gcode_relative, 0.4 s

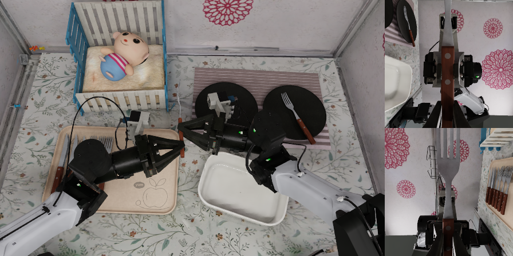R 313 1 250, 20 98 -1, -1 -1 -100, 13. L 266 12 251, 31 -95 -2, 2 -1 100, 14. Camera 5 0 858, 45 -3 -89, -1 -100 3

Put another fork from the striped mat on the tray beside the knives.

T1 G91 G1 X0.0 Y0.0 Z0.0 A0.0 B0.0 C0.0 S33.1
T2 G91 G1 X0.0 Y0.0 Z0.0 A0.0 B0.0 C0.0 S0.0
